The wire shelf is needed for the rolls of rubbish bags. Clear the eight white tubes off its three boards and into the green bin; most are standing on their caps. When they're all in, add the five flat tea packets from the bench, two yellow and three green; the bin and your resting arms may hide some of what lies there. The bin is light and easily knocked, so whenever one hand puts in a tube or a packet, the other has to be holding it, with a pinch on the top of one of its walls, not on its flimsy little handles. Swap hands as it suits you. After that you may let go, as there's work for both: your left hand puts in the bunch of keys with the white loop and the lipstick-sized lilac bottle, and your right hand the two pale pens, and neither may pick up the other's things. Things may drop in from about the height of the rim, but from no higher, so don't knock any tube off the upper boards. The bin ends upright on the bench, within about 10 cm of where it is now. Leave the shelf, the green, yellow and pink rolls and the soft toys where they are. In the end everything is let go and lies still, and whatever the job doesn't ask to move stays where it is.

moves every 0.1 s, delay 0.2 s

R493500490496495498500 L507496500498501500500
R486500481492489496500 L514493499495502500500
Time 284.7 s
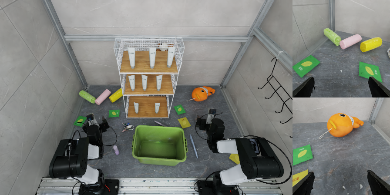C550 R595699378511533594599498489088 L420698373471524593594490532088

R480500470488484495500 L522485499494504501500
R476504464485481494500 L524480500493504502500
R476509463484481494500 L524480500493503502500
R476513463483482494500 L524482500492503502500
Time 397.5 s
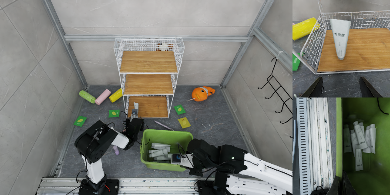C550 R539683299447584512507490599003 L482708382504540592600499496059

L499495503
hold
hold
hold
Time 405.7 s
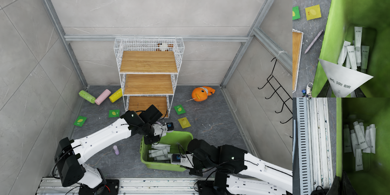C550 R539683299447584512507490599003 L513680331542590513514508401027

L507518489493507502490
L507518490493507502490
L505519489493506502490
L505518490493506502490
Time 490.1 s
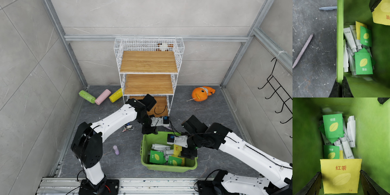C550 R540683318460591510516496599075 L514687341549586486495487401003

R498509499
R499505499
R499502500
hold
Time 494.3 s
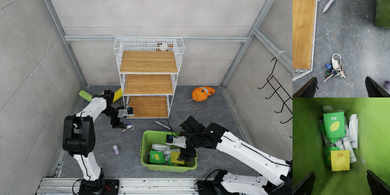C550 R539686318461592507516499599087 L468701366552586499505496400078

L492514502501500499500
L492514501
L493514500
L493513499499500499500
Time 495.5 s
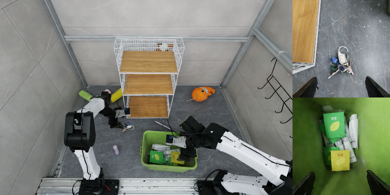C550 R539686318461592507516499599087 L463707370552586501507498400078

L499505496
L499504497
L500502497
L501501499
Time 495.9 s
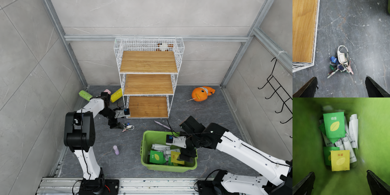C550 R539686318461592507516499599087 L462708370552585501506497400078

hold
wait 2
R500487499500503500500 L503509503500498500500
R501474497499506500500 L505518507501496500500
R497462507501507502500 L507525507502496500500
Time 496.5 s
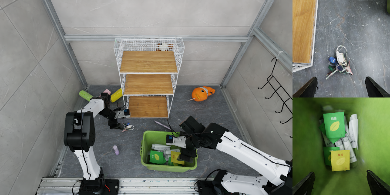C550 R539686318461592507516499599087 L463709369553585500506497400078

R492455517502506505500 L507525508502495500500
R493469514501503503500 L506515508503497500500
R495479521500503503482 L506513508503498500500
R495484527499503503482 L506514506
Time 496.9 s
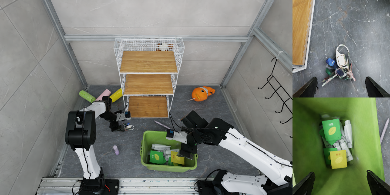C550 R538676321459591511523498597087 L463716370553585502509497400078

R495485524499502504491 L506512503
R491486528500501506484 L506512501499499500500
R491488530501501506485 L506510501
R491488527501500506492 L505508501
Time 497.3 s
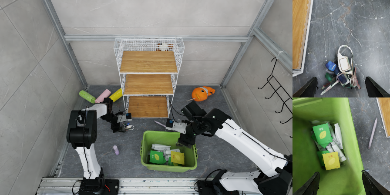C550 R539673329461591513529499596070 L464720371553585504509499400078

R489491532502500506485 L505507499498499500500
R487493536503500507485 L504505499
R488493532503500507492 L504503499
R487497535504501508500 L503503499
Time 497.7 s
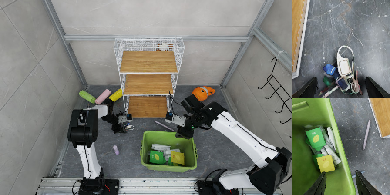C550 R538673338460591513534502594044 L465723371553585504510498400078

R486499537505501508500 L503503498
R486497533505501508500 L503503498
R485502536506501507500 L503503498
R484506537507501508500 L503503498
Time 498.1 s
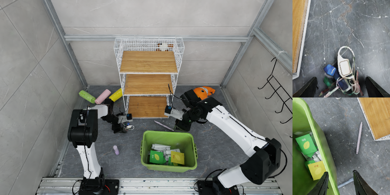C550 R537676348458590515539503592041 L465723371553584504510498401078

R486503531506501507500 L502503498
R486510532506502507500 L501503498
R485516531506502507500 L500503498
R487513525505502507500 L499503498
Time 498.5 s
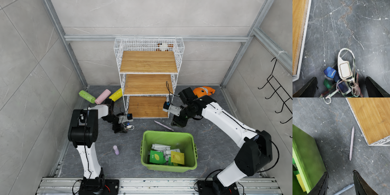C550 R536680357457588518542501591041 L466723371554584504510498401078

R488521522504503506500 L499503498498500502460
R488525522504503506500 L499503498499500502460
R488520520504502506500 L498503497498500502460
R488526521504503505500 L498503497498500502460
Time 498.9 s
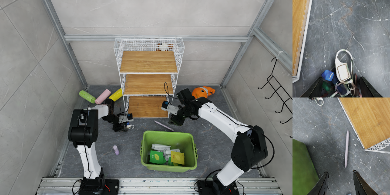C550 R534687364455587522544500590041 L466723371554584504510498401059

R488528522505504506500 L498503497498500502460
R489522519505503505500 L498503497
R490527516503503504500 L498503497
R491526515504504504500 L498503497
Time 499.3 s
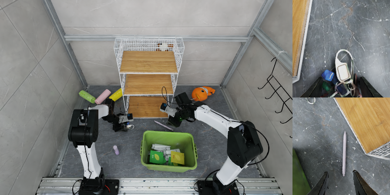C550 R533697367455586524547500588041 L466723371554584504510498401059

R492523512503503503500 L498503497
R494514510503502503500 L498503497
R493502510504501503500 L498502497
R494496509504500503500 L498495495497500502490
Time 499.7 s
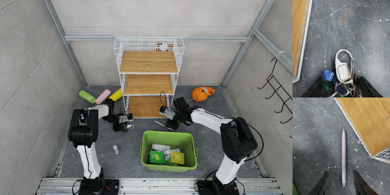C550 R532707369455585525550501586041 L466723371554584504510498401059

R495497506503500502500 L498488492496500502490
R496498505 L498483493497500501490
R496498504 L498478495
R497498503 L498475498
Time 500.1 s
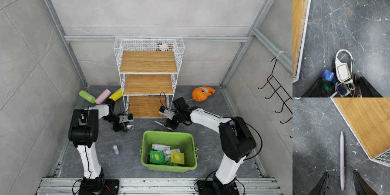C550 R531707370454584527551500586041 L466723371553585503510497401059

R498499502 L499472502
L500470506505500498490
L501468511507500498490
L502466514509500497490
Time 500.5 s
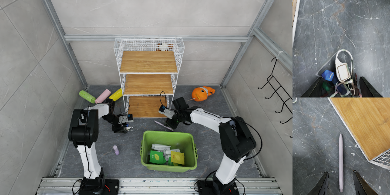C550 R531707371453583529551499586041 L465722367551586496510490401059

L502463517510500497490
L503464517511500497490
L503467516510500497490
L503470514510500496490
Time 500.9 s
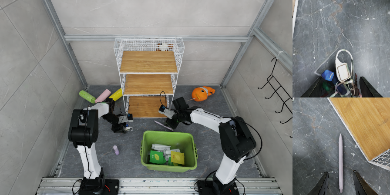C550 R531707372453583529551499586041 L465720366550587495510488401059

L502471514510500496490
L502472515510500496490
L502472515510500496490
L502474514509500496490
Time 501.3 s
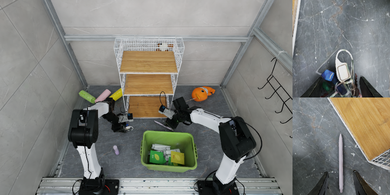C550 R531707372453583529551499586041 L465720366550587495510488401059

L503481510507500496490
L503491504503500497490
L502499500
hold
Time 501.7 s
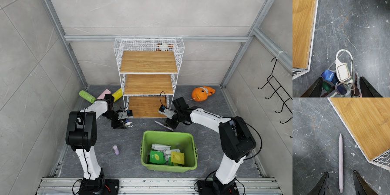C550 R531707372453583529551499586041 L466712370551586502510497401059

hold
L500502500
L499502500
L499502500
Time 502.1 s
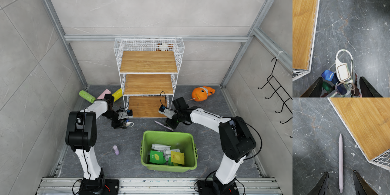C550 R531707372453583529551499586041 L466712370552585502510497401059

L499503500
L500502500
L500502500
L500502500
R497508502501499500500 L505494494499500500490
R493517504502498501500 L510485488497499500490
R493521505502498501500 L516475481496498500490
R493522505502498501500 L521465475495497500490
R494516503503498501500 L520466474494497501490
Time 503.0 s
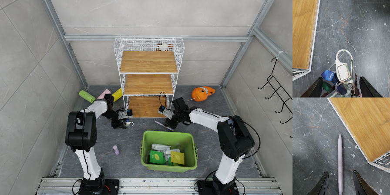C550 R530708372453583529551499586041 L466712370553585502510497401059

R494513502503498501500 L520467474494496501490
R494513500 L520468475493496501490
R494515499 L521464476495496502490
R496512498 L515471484497496502490
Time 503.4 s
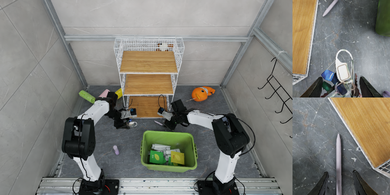C550 R529715374452583529551499586041 L474701363553585501511494401059

R497511498 L515469485499496502490
R497509498500499500500 L516469485499496502490
R497511497 L519464483500496502490
R497510496 L515470487501497503490
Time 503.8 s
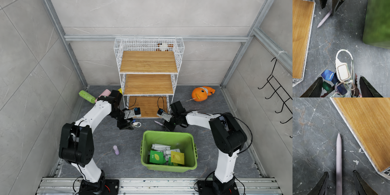C550 R529718374452583529550499586041 L479693358554584499511492401059

R497509496 L515471486502497503490
R498508495 L517473485502497504490
R498507495500499500500 L515477486502497504490
R499507495 L519476484503497503490
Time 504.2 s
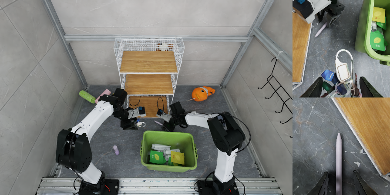C550 R528720374452583529550499587041 L487683352554584499511492401059

R499507494 L519478483504496504490
R499507494 L523482479504496505490
R500507494 L527485476505497505490
R500507494 L526491476505497505490
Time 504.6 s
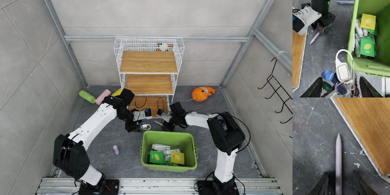C550 R528720374452582529550498587041 L495678345553585499509493401059

R500507494 L525497477505496505490
R501507494498499498460 L524506479505496506490
R502507494498499498460 L524513480505496507490
R504507496498500497483 L522519482505496508490
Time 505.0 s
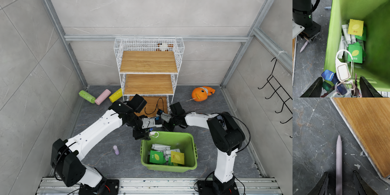C550 R527720374450581530549498587029 L504676333549587497504494400059

R505507496497500497492 L522522484505496508490
R505507496497500497492 L515517495505495506490
R505507496498500497492 L510521495504496506490
R505506497498500497492 L507525494503498507490
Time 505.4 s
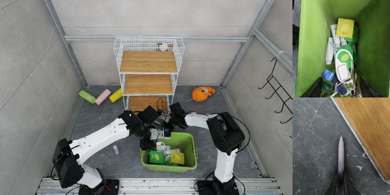C550 R526720374450581530549499587009 L510680323543590496501495400059

R504506497498500497492 L505523495503499506490
R504505497498500498492 L506515499503499504490
R504505497 L504507507504497502490
R505499494497500497492 L504504509505496501490
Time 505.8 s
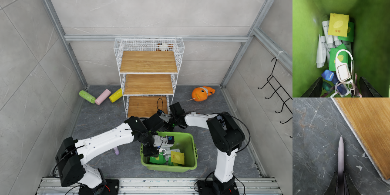C550 R526720374450581530549499587009 L512687317537593493499493400059

R506493492496500497492 L503504509505496501490
R505487493496500497492 L503504509504496501522
R504482495497500498492 L502504509504497502522
R503478496 L502503507503498501520
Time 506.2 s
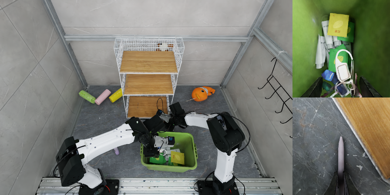C550 R527720374450582529549499587009 L513687317537593494499494400059

R502476498 L501503504502499502500
R501474500502500500492 L500501502
R500472503504500501492
R498469505505500502492
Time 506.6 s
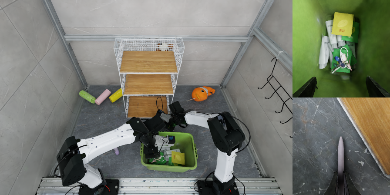C550 R528719372453585525549502587009 L513688319537593498502497400080

R497467507506500503491
R495466509507500504492
R494466510507500504491
R493466512508500505492
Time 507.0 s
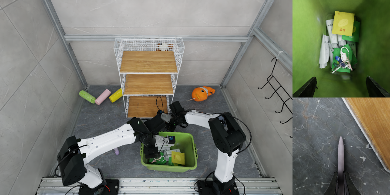C550 R529719371455587522549503587009 L513689320536593498502497400080

R492467513508500505491
R492467513509500506491
R491467514509500506491
R491467514509500506491
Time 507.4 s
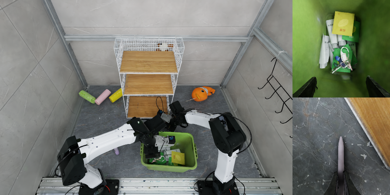C550 R530719370456587521549504587009 L513688320536593498502497400080

R491469514509500506491
R491473515509500506491
R492481512507500505491
R495491507504500503491
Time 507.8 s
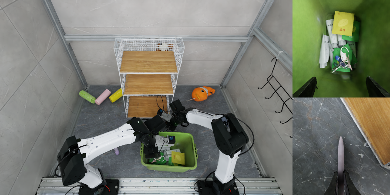C550 R529714371455586524549502587009 L513688319536593498502497400080

R497498504
R498500501
hold
hold
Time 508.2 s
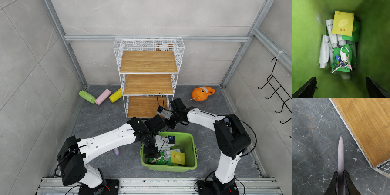C550 R528711373453584528549499587009 L513688319536593498502497400080

hold
hold
R499502499
R499501499
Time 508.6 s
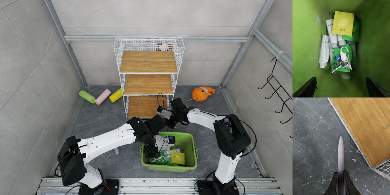C550 R528710373452583528549499587009 L513688319536593498502497400080

hold
R500502499
hold
R503494492496498499491 L490491498
R506486485493497497491 L479483496499502501500
R510472474490495496491 L471471495500503500500
R514460466488494495491 L465461496501503498500
R515454464490494495491 L467465496502504496493
R514456464491495496491 L469475495501504497493
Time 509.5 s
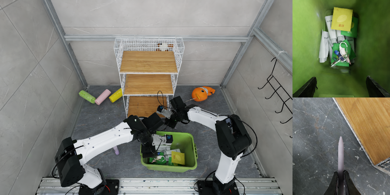C550 R528706370453585522548503588009 L508684319535594497502496400080

R513463464492495496491 L473485495500505498500
R511467463493496496491 L473492496500504498490
R509466463495497497491 L472495498500503497490
R508464465497497498491 L471498498501503497495
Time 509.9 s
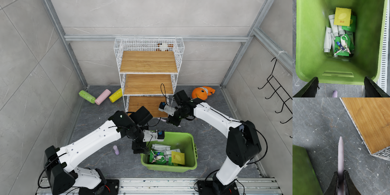C550 R531691363453587517544506589009 L500676320539592498500498400072

R508465463499499498491 L466506496500503497492
R507467462500500499491 L463512495499504497492
R507480470 L472511494499504498500
R509488471499502497491 L473511494500504498500
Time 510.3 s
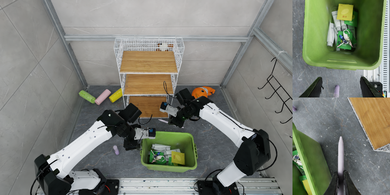C550 R531679354452586516541506591009 L491675322542591500501499400059

R511494469498503496491 L471513494500505497500
R511500462499504495491 L463518495500503496500
R512502457499505495491 L461519496501503496500
R512510459500507494491 L464520494501505496500
